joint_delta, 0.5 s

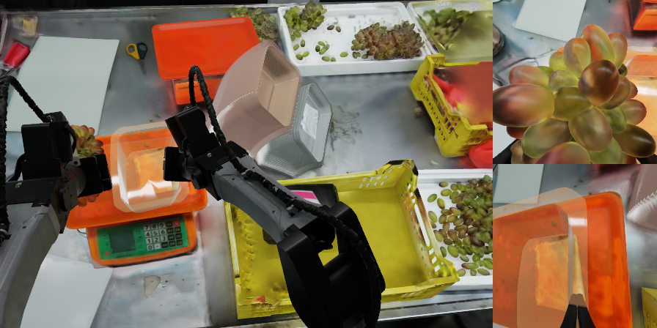R joints 33 118 91 -24 -2 30, 452 89 186, 51 37 -78, 16 -93 -34, 2. L joints 6 85 63 -27 -6 -6, 399 271 239, 63 17 -75, 25 -97 -1, 84. Camera 7 -1 878, 54 -6 -84, -4 -100 5

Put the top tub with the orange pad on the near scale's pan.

R508524501538521507498 L501500502536504503497
